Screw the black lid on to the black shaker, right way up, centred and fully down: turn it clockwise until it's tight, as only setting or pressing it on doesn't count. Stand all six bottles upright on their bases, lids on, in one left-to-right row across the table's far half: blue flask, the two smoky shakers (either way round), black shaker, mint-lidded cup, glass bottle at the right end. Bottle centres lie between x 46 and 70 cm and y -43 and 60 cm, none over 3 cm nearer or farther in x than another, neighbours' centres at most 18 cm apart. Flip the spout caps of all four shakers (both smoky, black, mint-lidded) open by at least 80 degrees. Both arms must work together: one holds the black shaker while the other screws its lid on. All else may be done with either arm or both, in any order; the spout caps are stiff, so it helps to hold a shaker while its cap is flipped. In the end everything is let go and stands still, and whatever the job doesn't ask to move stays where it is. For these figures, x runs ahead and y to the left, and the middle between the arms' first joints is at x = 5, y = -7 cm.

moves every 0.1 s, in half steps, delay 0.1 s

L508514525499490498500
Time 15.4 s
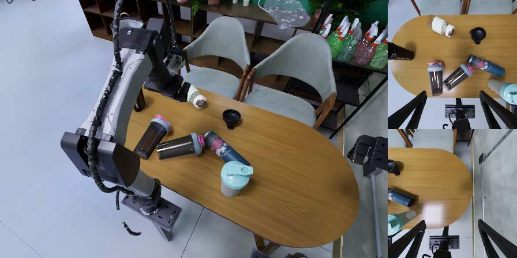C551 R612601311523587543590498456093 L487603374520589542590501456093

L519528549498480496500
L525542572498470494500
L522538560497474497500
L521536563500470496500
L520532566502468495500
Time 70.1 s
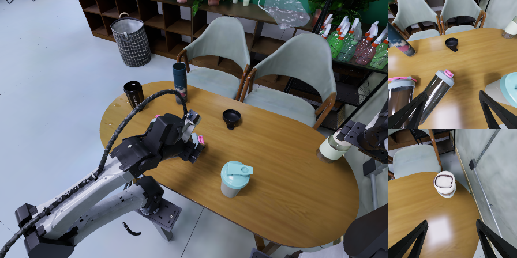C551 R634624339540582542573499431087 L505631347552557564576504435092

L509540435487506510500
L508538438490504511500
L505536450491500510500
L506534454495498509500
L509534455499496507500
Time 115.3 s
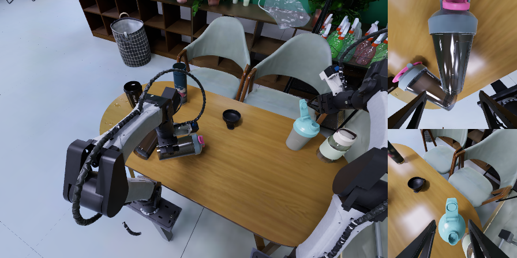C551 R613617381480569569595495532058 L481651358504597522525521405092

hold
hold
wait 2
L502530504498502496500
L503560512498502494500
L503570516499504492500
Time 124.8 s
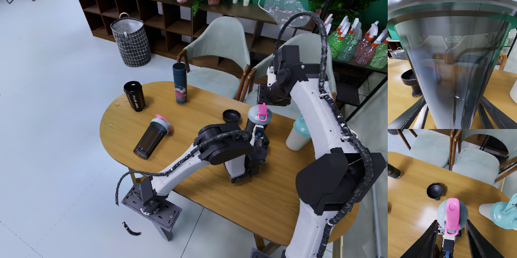C551 R569618385506582557599500490051 L571661381525499597597498475076

L486528487499498507490
L487528490499498507490
L491528495498498510490
L493526499496498511490
L493526499497498512490
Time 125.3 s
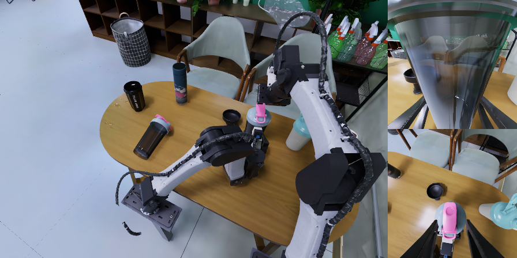C551 R569618385506582557599500490051 L570662379524496597597495475076

L493524499496498511490
L493524499496498511490
L494524501496498511490
L494524501496498511490
L494524501496498511490
L494524501496498511490
L494524501496498511490
L494524501496498511490
L494524501496498511490
R500504500 L494524501496498511490
R499504498 L494524501496498511490
R497528512498506496500 L494524501496498511490
R494552527497512493500 L494524501496498511490
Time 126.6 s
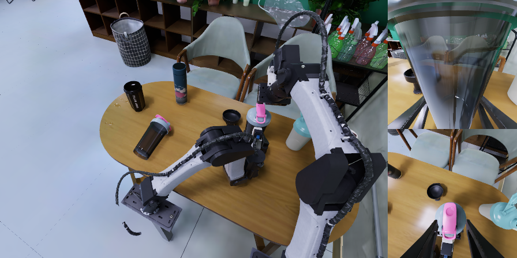C551 R569618385506582558599500490051 L570662379524496597597495475076

R494564531497514493500 L494524501496498511490
R496574532495512493500 L494524501496498511490
R506564524496508495500 L494524501496498511490
R511548519498506496500 L494524501496498511490
R509534516 L494524501496498511490
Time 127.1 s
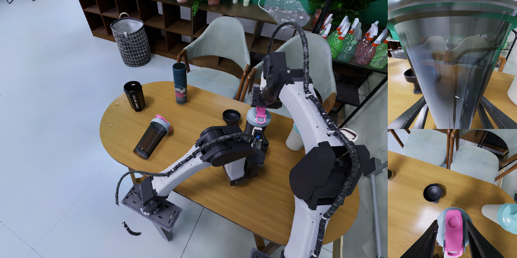C551 R568626389511582556599496486051 L570662379524496597597495475076

R508532514 L494524501496498511490
R507532510 L494524501496498511490
R508536508 L494524501496498511490
R507532506 L494524501496498511490
R508530503 L494524501496498511490
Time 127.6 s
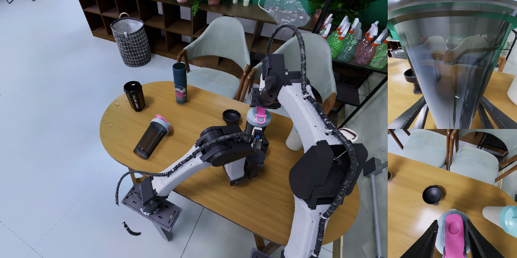C551 R568627390512581557599496485051 L570662379524496597597495475076

R508528503496504500495 L494524501496498511490
R508528503496504500495 L494524501496498511490
R508526503496504500495 L494524501496498511490
R508524503497502497495 L494524501496498511490
R507520501497502497495 L494524501496498511490
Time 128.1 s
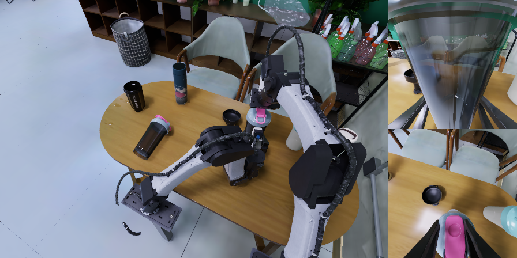C551 R568629391512582556599497485044 L570662379524496597597495475076

R504514500497502499495 L494524501496498511490
R503508501499502498495 L494524501496498511490
R503502501500500500495 L494524501496498511490
R500502500500500500495 L494524501496498511490
R498500501501500502495 L494524501496498511490
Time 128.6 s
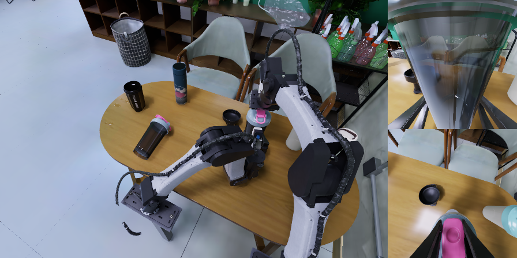C551 R569631391514582555598495483036 L570662379524496597597495475076

R496500500501498502495 L494524501496498511490
R496500500501498502495 L496524500496498511490
R496500500501498502495 L494524501496498511490
R496500500501498502495 L494524501496498511490
R498488494501500502509 L494524501496498511490
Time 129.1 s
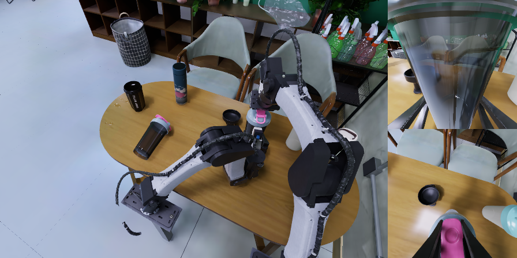C551 R569631391514582555598494483032 L570662379524496597597495476076

R495476489 L496524500496498511490
R493462479 L494522501496498511490
R493448468 L494524501496498511490
R489436450 L494524501496498511490
R485424435 L494524501496498511490
R484420418 L494524502496500511490
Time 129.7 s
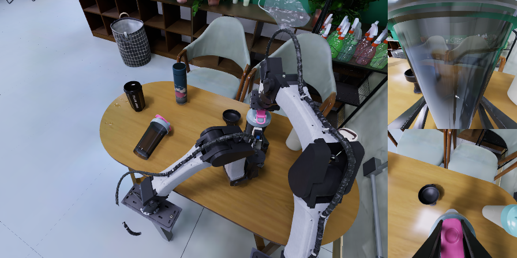C551 R569631390514583555598495483032 L570662378524496597597495476076

R479414407 L496522506496500511490
R480422402 L499522507496502511490
R478440405 L499524507496502511490
R482464414 L499524507497500512490
R486476436493500499500 L498522510497500512490
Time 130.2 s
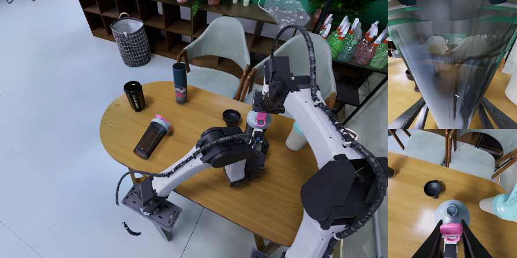C551 R567622379513580558599496483033 L570662377524496597597494476076

R488486442493500499500 L498522510497500512490
R487490445493500499500 L498522510496500511490
R487492440491500499500 L498522510496500511490
R487496440489500500500 L498522510496500511490
R487498440489500500500 L498522510497500512490
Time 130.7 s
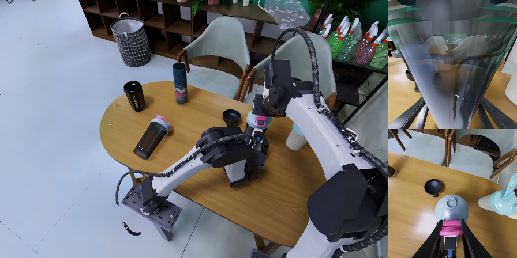C551 R566622376514579560598496483033 L570662377524496597597495476076

R487502440487500501500 L498522510496500511490
R486504438487500501500 L498522510496500511490
R489502444486500502500 L498522510496500511490
R489502448486500502500 L498522510496500511490
R490502452485498500500 L498522510496500511490
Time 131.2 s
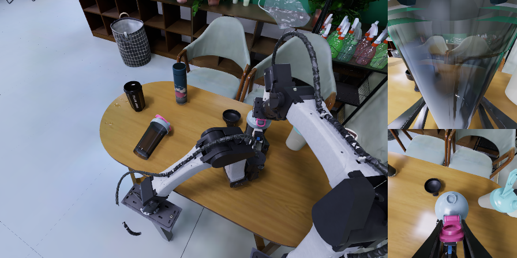C551 R566622373514578561598496482033 L570662377524496597597495476076

R488500453485498500500 L498522510496500511490
R489500455485498500500 L498522510496500511490
R489500455485498500500 L498522510496500511490
R490500456487498501500 L498522510496500511490
R491500460487498501500 L498522510496500511490
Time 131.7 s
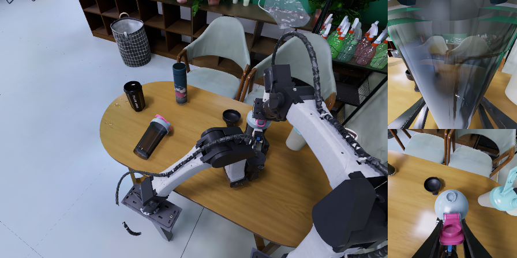C551 R566622372515579560598495482033 L570662377524496597597495476076

R494498466489498500500 L498522510496500511490
R495496474492498501500 L498522510497502512490
R496496480494498501500 L498524512497502512490
R498494486 L497524514497502512490
R498492490 L498524516497502512490
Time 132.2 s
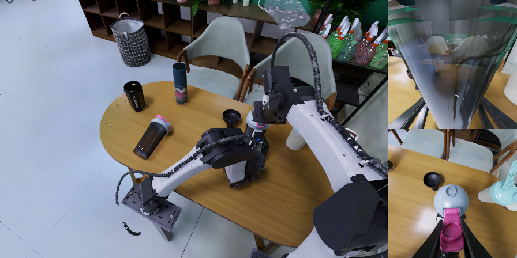C551 R565623369514581557598495482033 L570662376523496597597494476076

R499492494 L499524518497500512490
R500490496 L499524518497500512490
R498490496 L499524518497500512490
R499490498 L499524518497502512490
R500488500 L499524518495502513490
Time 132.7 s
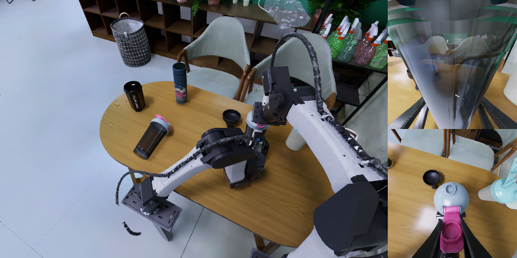C551 R565624367514582555598495482033 L570662376523496597597494476076

R501488502 L499524518495502513490
R502488504 L499524518495500513490
R502486506 L499524518495500513490
R501486506 L499524518495502513490
R501486506506498498500 L499524518495502513490
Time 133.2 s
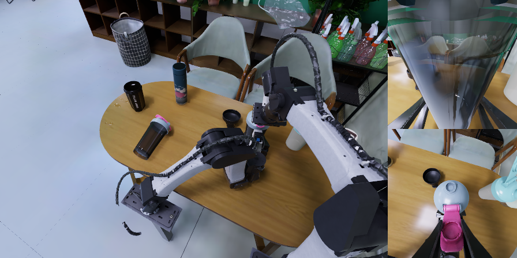C551 R564624367514583554598495482033 L570662376523496597597494476076

R501486508506500499500 L499524518495502513490
R502494504506500499523 L499524518495500513490
R501502502506500499523 L499524518495500513490
R504506509508500499513 L499524518497502512490
R512532523 L496522517497502512490
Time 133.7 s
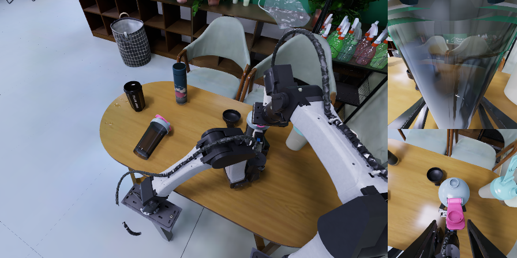C551 R562619363511582556599497485055 L570662376523496597597495476076

R511528521497506497500 L496522517496502511490
R509504516497506497500 L496522517496500511490
R506468508499506498500 L498494510496500511490
R504442505501506497500 L498468501496500511490
R520456485497510499500 L491442504498508510490
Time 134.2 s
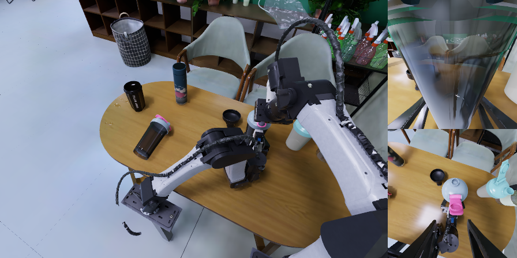C551 R561610360510581557599497487055 L570662376524497597597497476076

R534482468495514498500 L484414509501512502490
R544508461491518499500 L488396514506516493490
R561528465490520498500 L485388535509516485490
R578548475488524498500 L479376553512518477490
R592566480486526497500 L473364564516518471490
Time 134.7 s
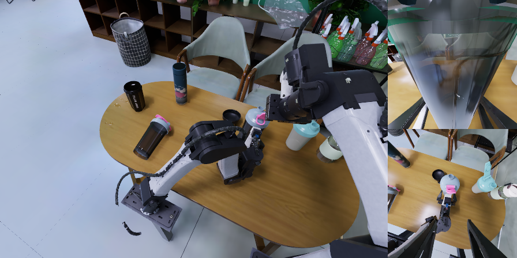C551 R565599347511581558599497485055 L563661377528507596595511471076

R569560503490520498500 L490366548516516467490
R544550520495512498500 L513366529518516462490
R526538535497506497500 L510362533522516460490
R521538539499506498500 L493358549523518457490
R521538539499508498500 L492356547523512457490
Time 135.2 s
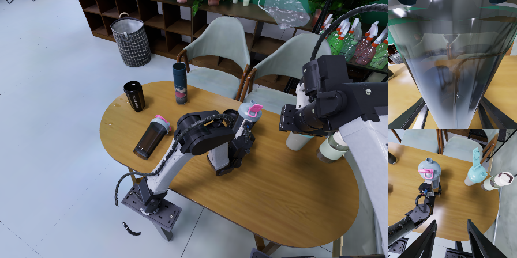C551 R573602341515584553598496478055 L556661385532512594593514466076

R522536541499508498500 L502354536525510457490
R522534541499508498500 L523358514527512456490
R522534541499508498500 L511356526527514458490
R518532542499508498500 L507356527527512458490
R512524538 L509352526529510457490
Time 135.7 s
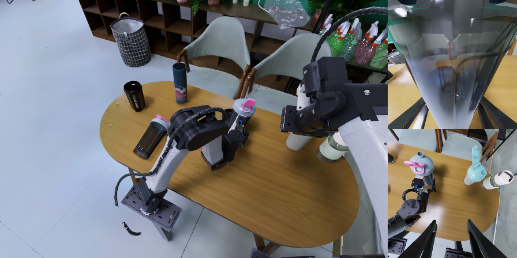C551 R574605342516585551597496477055 L552660390534514593592513464076

R506510530506504498500 L517350519529508457490
R505496517507502497500 L523354512529508457490
R506490508506502498500 L522354510529506457490
R503492503 L520354511530506459490
R502494499 L516360513528504459490
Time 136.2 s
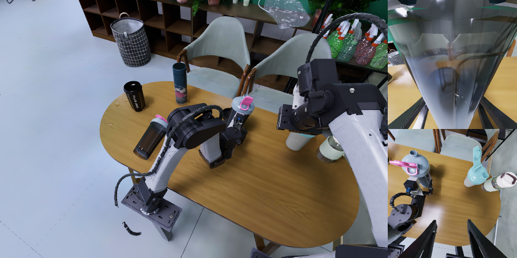C551 R575608346517584551597495476055 L551658391536513592592512463076

R501494497 L493376534527504462490
R499494498 L468402553521504469490
R499494498 L446432567516504478490
R499496498 L463454544513506484490
R499496498 L468464536512510486490
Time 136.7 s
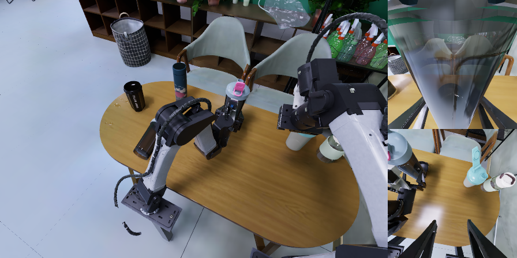C551 R575607346518584551597495476055 L545645401536502593593504464076

L468470536510514487490
L458472544510514487490
L463472536510510487490
L466476532510512487490
L469482533510514489490
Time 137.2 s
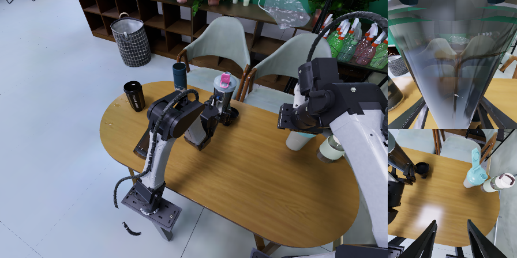C551 R575607346518584552597495476055 L535645411538502592592503462076

L462488543509516490490
L468488536509512490490
L475500537507514491490
L479510537506518489490
L481514537506518489490
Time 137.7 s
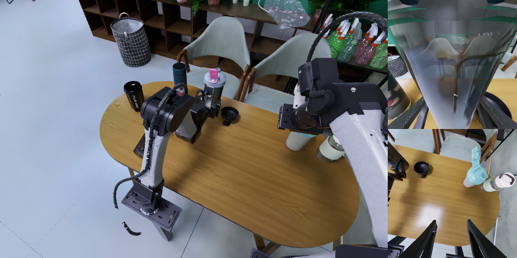C551 R575607346518584551597495476055 L526646419543502590590502457076

L469524539504520489490
L475528533505524491490
L492514521507522491490
L505522507509520490490
L516524497509516492490
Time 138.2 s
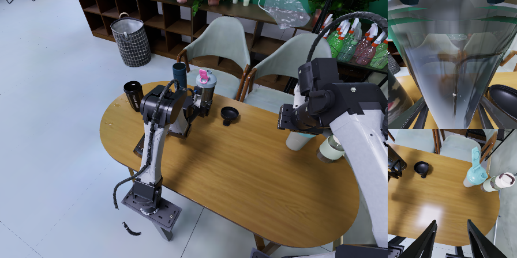C551 R575607346518584551597495476055 L517655427550506587587499450076

L516520497511514491490
L514518496511508491490
L508506499513506490490
L504502500516502491490
L502502499512502493490
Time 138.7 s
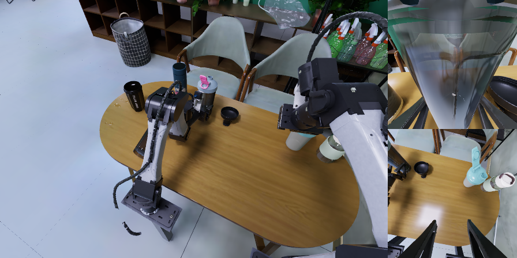C551 R575607346518584551597495475055 L519662426555506583583498445076

L502508499509500492490
L501514497506500493490
L501518497506500493490
L501524497504500494490
L501528497
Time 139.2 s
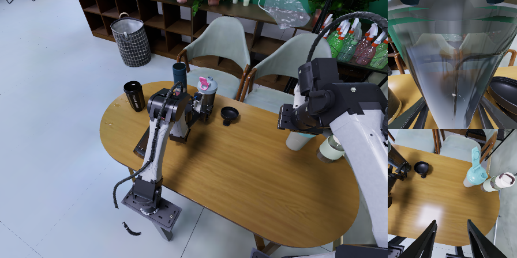C551 R575607346518584551597495475055 L520662427555501583583499445076

L500528496
L499528494
L499528494
L499526494
L499526494
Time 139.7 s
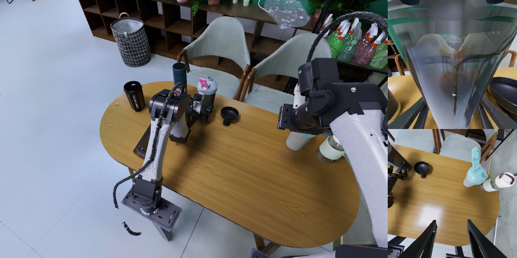C551 R575607346518584551597495475055 L520662427555499583583500445076

L499528494
L499526494
L499526494494500501490
L500528496490500502490
L500528496490500502490
